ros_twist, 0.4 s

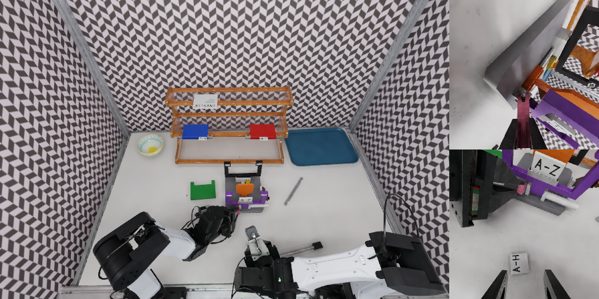R 142 -23 71, 75 15 -64, 32 -93 17, 40. L 272 38 53, 67 -58 -47, 57 -1 82, 13. Camera -104 64 875, 64 1 -77, -1 -100 -2

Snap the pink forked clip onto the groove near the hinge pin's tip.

right_twist: {linear: {x: 0.000, y: 0.000, z: 0.000}, angular: {x: 0.00, y: 0.00, z: 0.00}}
right_gripper: {position: 0.040}
left_twist: {linear: {x: 0.008, y: -0.001, z: -0.005}, angular: {x: 0.00, y: 0.00, z: 0.00}}
left_gripper: {position: 0.000}
